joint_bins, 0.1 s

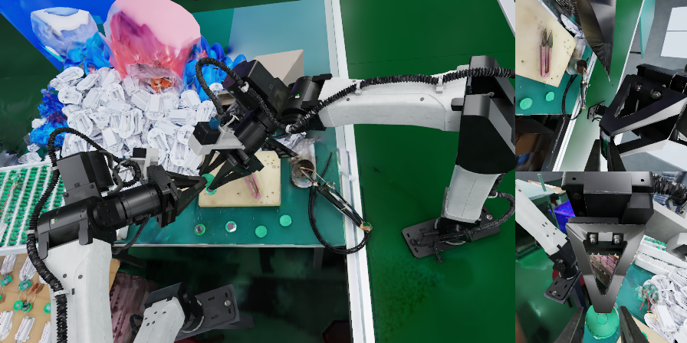R joints 53 103 86 -17 -52 -30, 189 150 250, -31 88 -36, 94 34 2, 32. L joints 1 52 56 -64 57 -34, 182 171 251, 28 -83 -48, 16 -45 88, 6. Camera -105 58 755, 48 1 -88, -27 -95 -15

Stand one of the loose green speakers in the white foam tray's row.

128 128 129 126 128 128 114 128 128 128 128 128 128 3
